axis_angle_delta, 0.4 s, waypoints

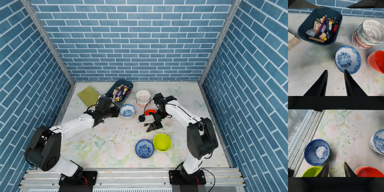R 240 -82 131, -24 59 -77, 95 31 -5, 40. L 385 124 119, 67 -26 -70, -18 -97 19, 40. Camera -127 -58 883, 64 -1 -77, -1 -100 0

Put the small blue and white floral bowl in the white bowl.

right position: -2.5 -0.3 -2.0; rotation: -0.19 0.97 0.16 9.0; gripper: 4.0
left rotation: -0.31 -0.39 -0.87 0.1; gripper: 4.0
